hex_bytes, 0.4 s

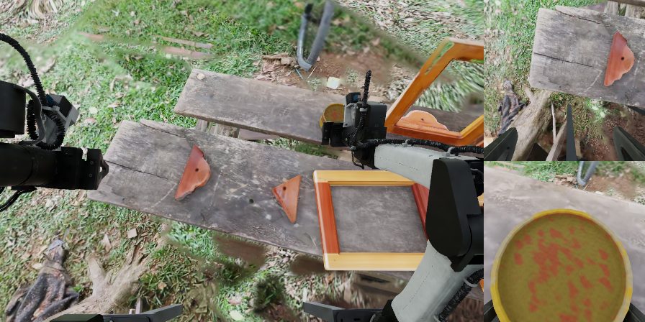R 298 674 436, -2 70 71, 100 0 2, 93. L -307 444 201, -1 92 39, 100 3 -6, 93. Camera 699, 0 90 44, 100 0 0

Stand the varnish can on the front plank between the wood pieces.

8988027617F78087FA2C780080080080080080000D
